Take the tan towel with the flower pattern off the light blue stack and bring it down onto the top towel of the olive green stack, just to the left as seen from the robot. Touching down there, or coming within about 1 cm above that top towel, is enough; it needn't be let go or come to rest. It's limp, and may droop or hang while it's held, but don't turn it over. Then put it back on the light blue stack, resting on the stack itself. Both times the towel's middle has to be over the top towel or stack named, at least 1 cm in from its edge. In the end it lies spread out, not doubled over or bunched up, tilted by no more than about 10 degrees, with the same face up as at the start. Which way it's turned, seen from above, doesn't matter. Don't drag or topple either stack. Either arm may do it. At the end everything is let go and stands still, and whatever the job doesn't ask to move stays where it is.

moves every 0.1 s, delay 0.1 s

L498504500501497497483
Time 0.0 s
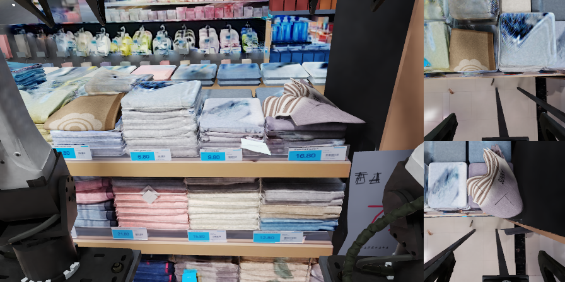C525 R557503382505588547600499492093 L445506392504590544600499493093

L497508500502494495483
L495515500504490490491
L493516500507486486500
L492515501510483483500
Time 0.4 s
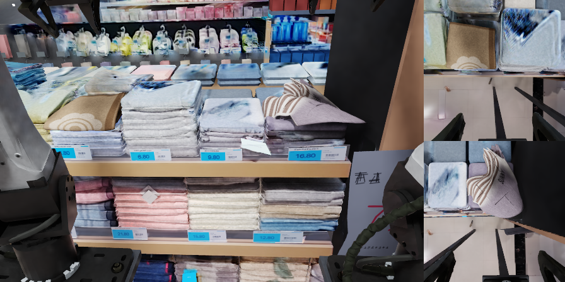C525 R557503382505588547600499492093 L443512392505590544600494501077

L494514505512482482500
L495513507513482481500
L495513508513482481500
L494512509513482481500
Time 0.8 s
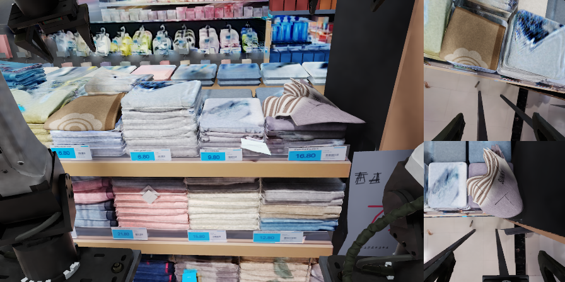C525 R557503382505588547600499492093 L440521391510585551595477520077

L493512509513482481500
L493512509513482481500
L492512509513482482500
L493511509513482482500
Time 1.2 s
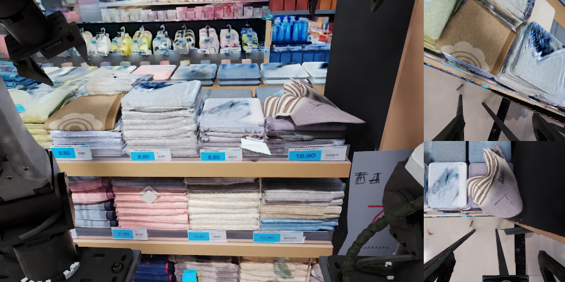C525 R557503382505588547600499492093 L437529391513580559584460536077

L492510509513482482500
L491510509513481482500
L490510509513481482500
L490510509513481482500
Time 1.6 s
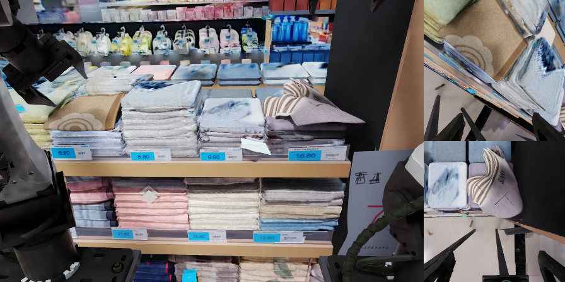C525 R557503382505588547600499492093 L434537392513573567567444548077

L489510509514482482500
L489509509514482483500
L488509509514482483500
L488508509514481484500
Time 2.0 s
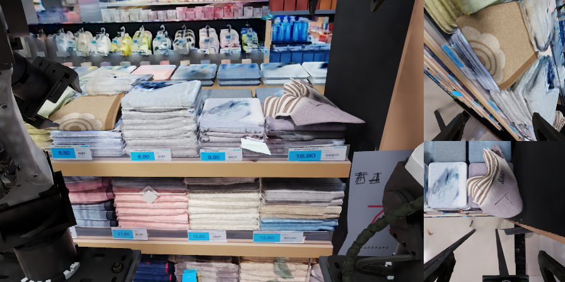C525 R557503382505588547600499492093 L431546392511566574545430556077

L487507509514481484500
L487506508514481484500
L486503508514483486500
L488499508512486489500
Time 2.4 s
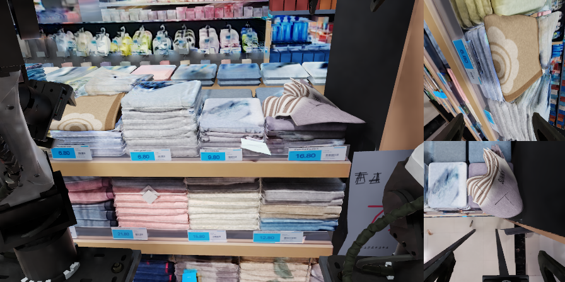C525 R557503382505588547600499492093 L428553392505559580522421557077

L490498508511489491500
L491498508509490492500
L491500505508491493500
L491501504507491494500
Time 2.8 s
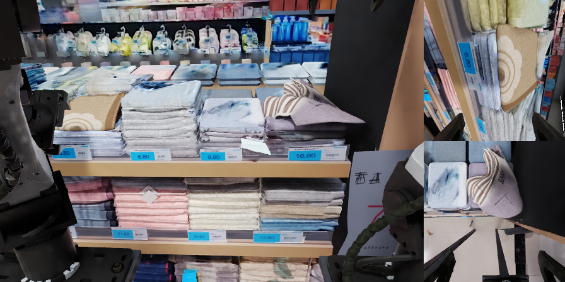C525 R557503382505588547600499492093 L426555393503554584508416554077

L491499503506492495500
L492500503505493496500
L491500503505493496500
L492501502505493496500
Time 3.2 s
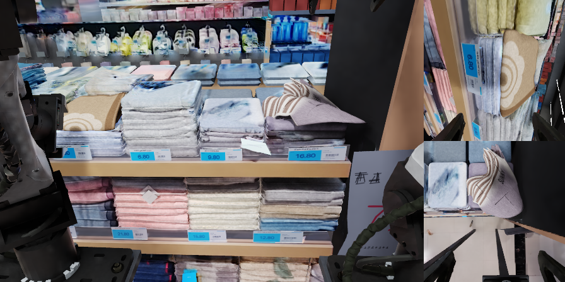C525 R557503382505588547600499492093 L425557394500551586500414551077

L493499501504495498500
L494496501503496500500
L495495501503497501500
L496496501502498500500
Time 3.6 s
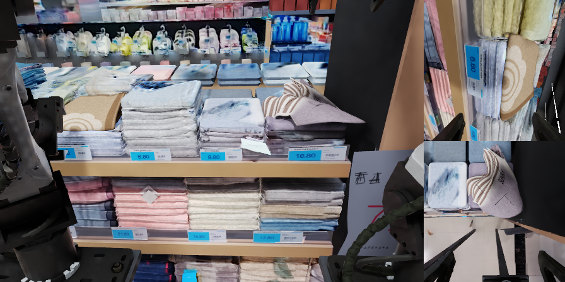C525 R557503382505588547600499492093 L424558394498550587497413550077

L497496501
L497497500
L498498500
hold
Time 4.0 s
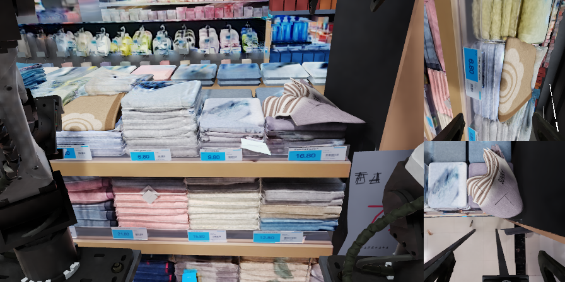C525 R557503382505588547600499492093 L423557394497549587496413549077

hold
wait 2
L501500504496501500495
L502500508492501500495
L503500515486501500492
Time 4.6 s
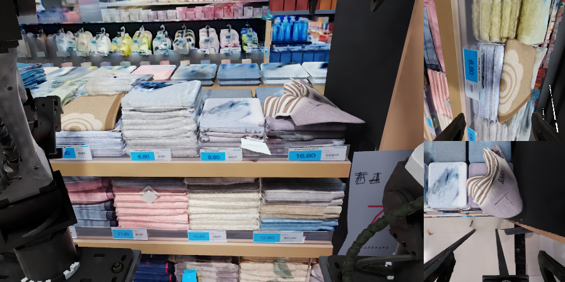C525 R557503382505588547600499492093 L423557395497550586495414550073

L504501519480501500494
L505505519475501499500
L504510516472500499500
L505514512470500498500
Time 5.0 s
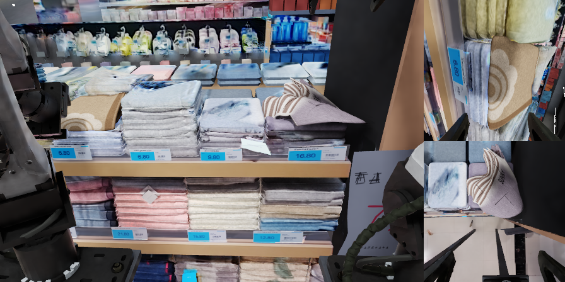C525 R557503382505588547600499492093 L424553404499563577497423563067

L506516509470500498500
L506516506474499499500
L505515504479499499500
L505516504485499499500
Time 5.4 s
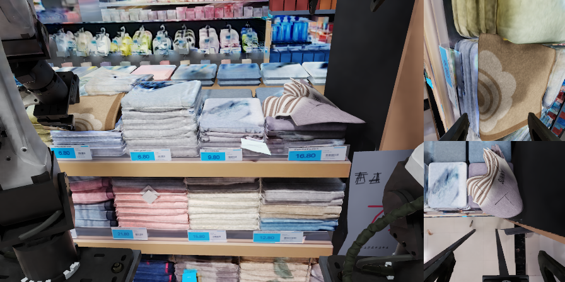C525 R557503382505588547600499492093 L425555411501578563498438578067

L504514508489499499500
L504517505493499500500
L503518502495500500500
L502515498496500500500
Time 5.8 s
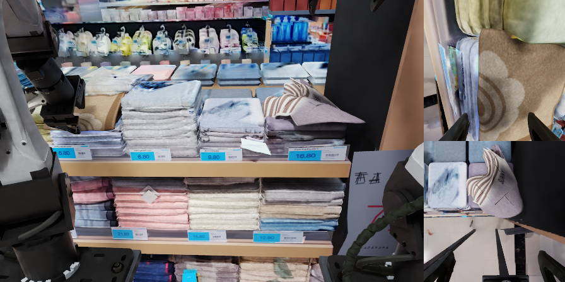C525 R557503382505588547600499492093 L425559413501582557497443582067

L502514496497500500500
L502513493503500501495
L502512492509500501495
L503508492515500501491
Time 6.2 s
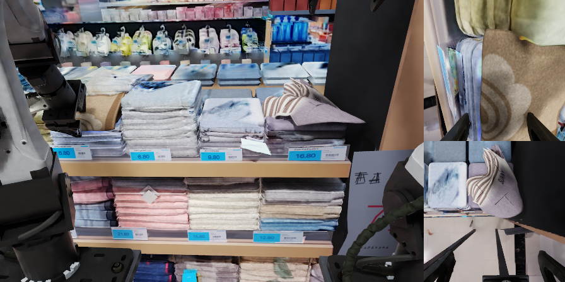C525 R557503382505588547600499492093 L426561413500578562498438578063

L502507491516500500491
L501506492517500499491
L501506493517501499492
L501505493518501499491
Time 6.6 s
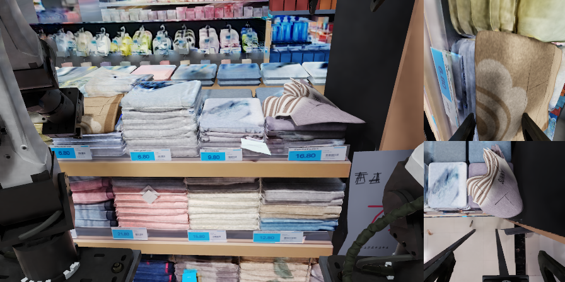C525 R557503382505588547600499492093 L426561411499563577498423563050

L502505493518501499492
L502504492518500499491
L502504493518500499493
L502502495511501499491
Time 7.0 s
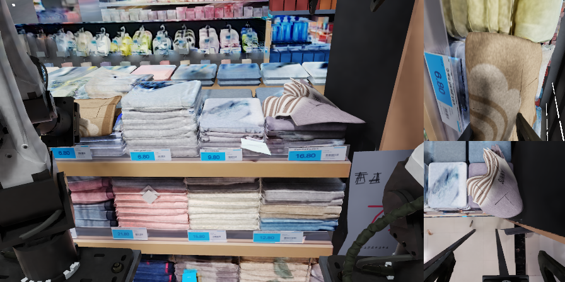C525 R557503382505588547600499492093 L425561409498545590499410545039

L502500498505501499491
L502496498500501498491
L502493498499500498491
L502494498499500498491
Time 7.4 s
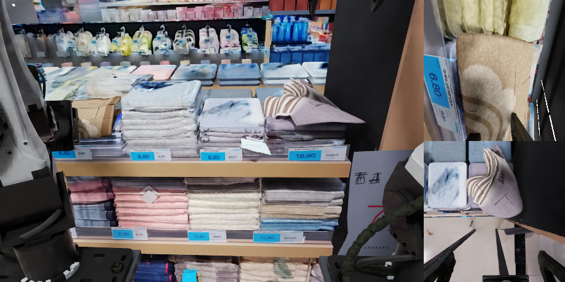C525 R557503382505588547600499492093 L425559408498540592499408540027

L502497499499501499491
L501501500498501499491
L501501501498501499491
L501499501499501500495
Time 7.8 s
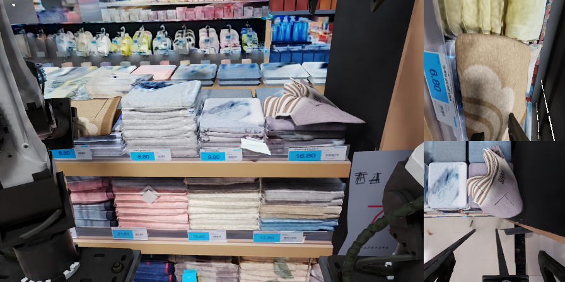C525 R557503382505588547600499492093 L425559407498541591498409541024

L501497502500501500495
L500497502500501500495
L500497503501501500506
L500498502500501500506
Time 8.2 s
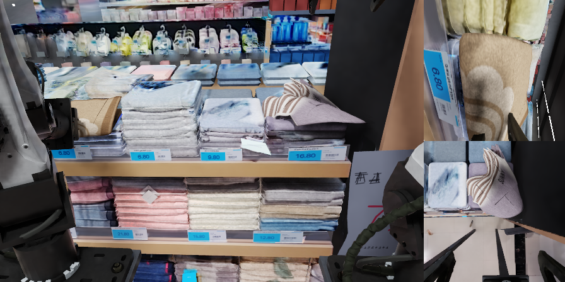C525 R557503382505588547600499492093 L425559408499541591497409541022

L500498501
hold
hold
L500499500501500501506
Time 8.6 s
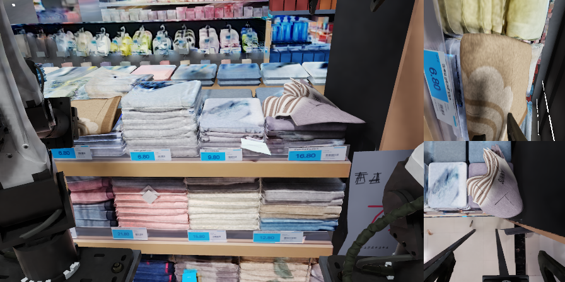C525 R557503382505588547600499492093 L426558408500542591497409542021

hold
hold
hold
hold
hold
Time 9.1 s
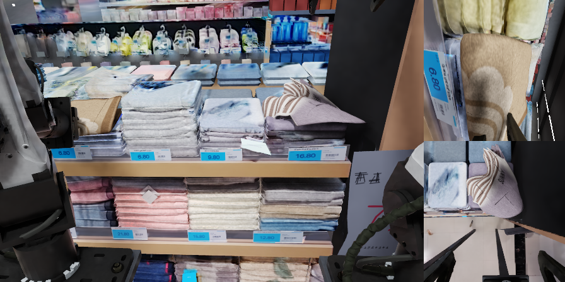C525 R557503382505588547600499492093 L425558408500541591497409541021

hold
hold
hold
L500502499
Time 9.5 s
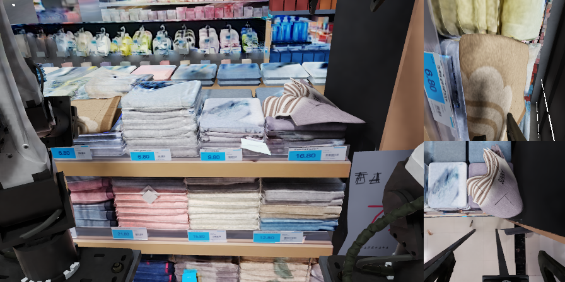C525 R557503382505588547600499492093 L425558408499540592498408540020

L501503499
L500503499
L500503499
L500503499
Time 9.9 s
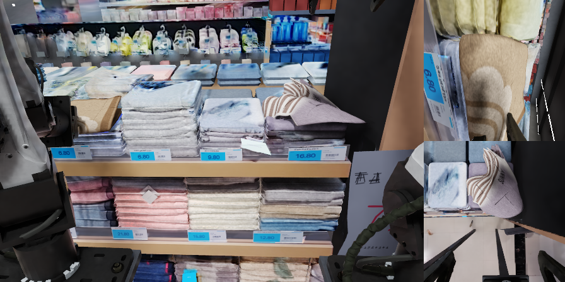C525 R557503382505588547600499492093 L425558408499540592498408540020

L501503499
L500503499
L500502499499500500506
hold
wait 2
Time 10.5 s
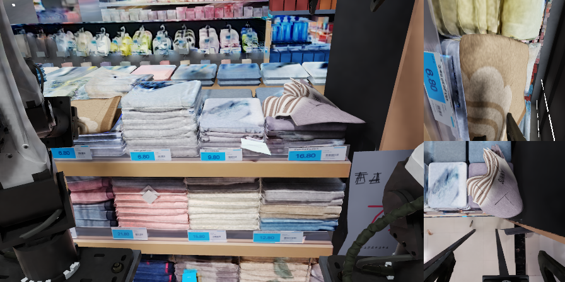C525 R557503382505588547600499492093 L425558408499540592499408540020

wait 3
L501489501501500500500
L502477502503500500500
L502458506506500500500
L502442511509501500500
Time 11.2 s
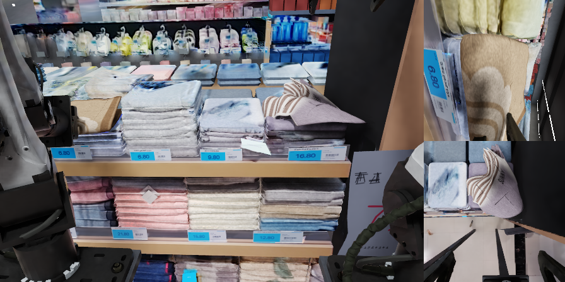C525 R557503382505588547600499492093 L426554407499539592499408539020

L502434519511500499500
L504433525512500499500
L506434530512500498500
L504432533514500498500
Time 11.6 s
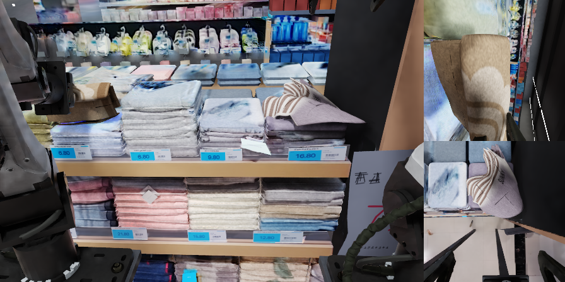C525 R557503382505588547600499492093 L426536414500529596500404529019

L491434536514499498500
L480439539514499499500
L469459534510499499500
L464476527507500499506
